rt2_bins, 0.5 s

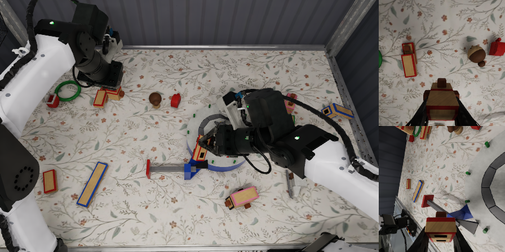R 265 -51 156, 25 73 -64, 25 -69 -68, 31. L 448 202 160, 33 -8 -94, -24 -97 0, 31. Camera 3 4 709, 49 -2 -87, -1 -100 2

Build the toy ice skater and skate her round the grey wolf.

0 124 125 132 134 191 97 255 128 128 129 128 128 128 255
